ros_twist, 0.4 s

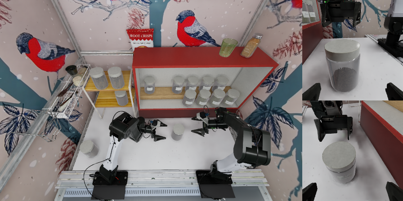R 281 -216 152, 21 88 -43, 97 -24 -2, 91. L 265 -31 88, -16 -99 -2, -99 16 2, 91. Camera -123 66 883, 65 0 -76, -1 -100 0

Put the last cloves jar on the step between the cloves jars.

right_twist: {linear: {x: -0.003, y: 0.073, z: 0.004}, angular: {x: -0.09, y: 0.00, z: 0.43}}
right_gripper: {position: 0.092}
left_twist: {linear: {x: -0.040, y: 0.044, z: 0.060}, angular: {x: 0.00, y: 0.03, z: 0.01}}
left_gripper: {position: 0.092}
